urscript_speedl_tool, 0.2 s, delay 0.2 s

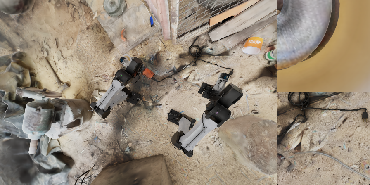R 236 820 11, 11 89 45, 95 5 -32, 95. L -206 941 167, 8 89 45, 62 -39 68, 55. Camera 1118, -21 98 -2, 98 21 0

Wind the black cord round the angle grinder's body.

speedl(in_tool([-0.051, -0.100, 0.085, 0.62, 0.47, -0.55]), a=5) # right
rq_move(24) # right
speedl(in_tool([0.036, 0.040, -0.077, -0.36, -0.08, -0.39]), a=5) # left
rq_move(219) # left
